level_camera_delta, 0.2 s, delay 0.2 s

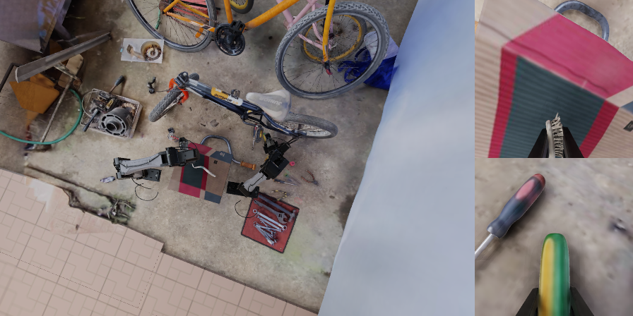R 223 1417 233, -23 72 65, 92 -6 40, 30. L -254 1127 85, 14 99 6, 96 -15 23, 14. Camera 1445, 1 100 8, 100 -1 0

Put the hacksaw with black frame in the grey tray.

R483409408478518536470 L400457578511459496486
